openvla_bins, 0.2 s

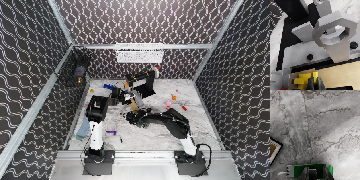R 84 257 927, 31 21 93, 82 44 -37, 22. L -45 74 1045, 68 -3 74, 28 94 -22, 6. Camera 900, 0 -63 -78

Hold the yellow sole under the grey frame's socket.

117 109 129 141 111 112 60 128 128 128 128 128 128 0
